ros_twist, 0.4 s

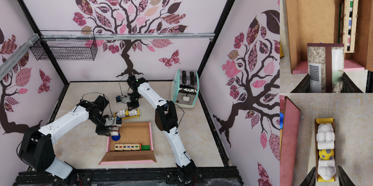R 406 1 97, -6 38 -93, 99 16 1, 38. L 228 113 113, -7 -33 -94, -100 -1 8, 50. Camera -143 -54 879, 65 -2 -76, -3 -100 0

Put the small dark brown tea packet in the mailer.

right_twist: {linear: {x: 0.000, y: 0.000, z: 0.000}, angular: {x: 0.00, y: 0.00, z: 0.00}}
right_gripper: {position: 0.038}
left_twist: {linear: {x: -0.002, y: -0.112, z: -0.004}, angular: {x: 0.00, y: 0.07, z: -0.01}}
left_gripper: {position: 0.038}
